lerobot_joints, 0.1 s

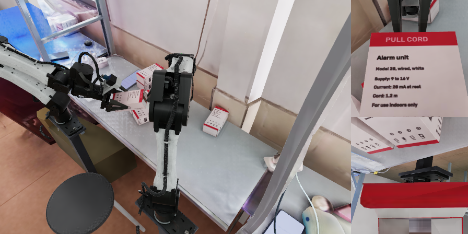R joints 32 112 92 -67 -50 81, 250 2 160, -38 67 -64, -77 -61 -18, 19. L joints -56 45 16 6 -9 8, 189 77 144, 64 -67 -39, -76 -62 -19, 65. Camera -179 -510 750, 51 45 -73, 66 -75 0
{"right_j1.pos": 32.4, "right_j2.pos": 111.5, "right_j3.pos": 92.3, "right_j4.pos": -67.4, "right_j5.pos": -50.3, "right_j6.pos": 80.9, "right_grip.pos": 20, "left_j1.pos": -55.9, "left_j2.pos": 45.3, "left_j3.pos": 16.1, "left_j4.pos": 6.3, "left_j5.pos": -8.8, "left_j6.pos": 8.2, "left_grip.pos": 69}

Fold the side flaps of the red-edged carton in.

{"right_j1.pos": 24.1, "right_j2.pos": 115.5, "right_j3.pos": 99.5, "right_j4.pos": -82.0, "right_j5.pos": -51.6, "right_j6.pos": 66.9, "right_grip.pos": 20, "left_j1.pos": -55.9, "left_j2.pos": 45.2, "left_j3.pos": 16.1, "left_j4.pos": 5.4, "left_j5.pos": -8.4, "left_j6.pos": 8.2, "left_grip.pos": 66}
